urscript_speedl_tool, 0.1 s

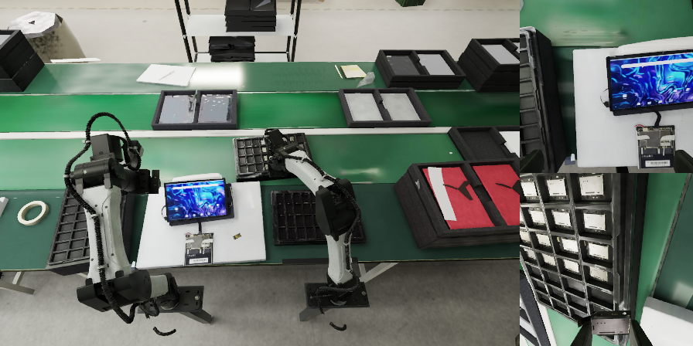R 65 877 614, -10 89 44, 7 45 -89, 28. L -347 684 413, -3 89 45, 100 1 3, 94. Camera 990, 1 83 55, 100 -1 0

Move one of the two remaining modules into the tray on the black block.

speedl(in_tool([-0.101, -0.067, 0.037, 0.07, -0.01, -0.02]), a=5) # right
rq_move(193) # right
speedl(in_tool([0.000, 0.000, 0.000, 0.00, 0.00, 0.00]), a=5) # left
rq_move(0) # left
